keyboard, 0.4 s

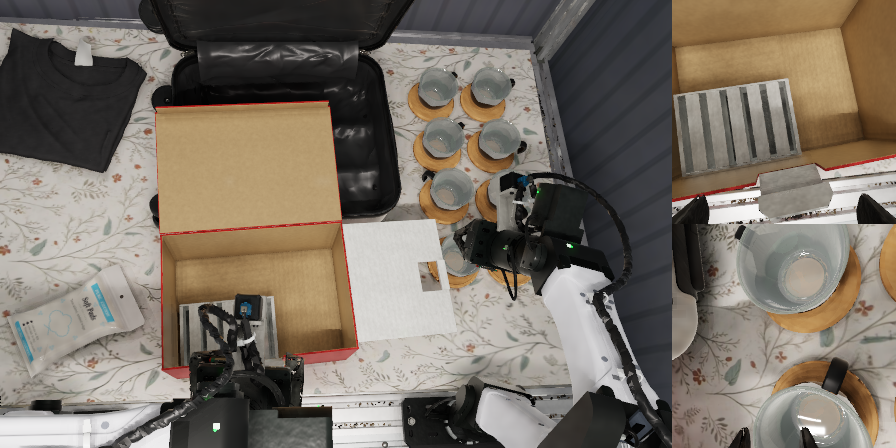R 311 794 291, -29 84 46, 94 35 -5, 27. L -19 697 81, 9 84 54, 100 -8 -4, 82. Camera 886, 11 93 36, 99 -12 0

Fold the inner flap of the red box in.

R> a1 f1 s1 i4 q6 L> d20 r1 s13 q1
